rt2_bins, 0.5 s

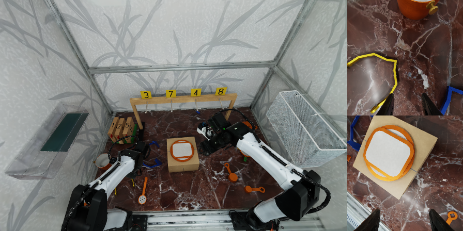R 291 -96 195, 16 38 -91, 54 -81 -24, 63. L 239 318 71, 15 45 -88, 97 -23 5, 38. Camera -54 50 869, 65 1 -76, -2 -100 -3

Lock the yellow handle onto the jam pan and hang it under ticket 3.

0 131 121 120 120 138 102 76 124 125 124 126 132 138 151
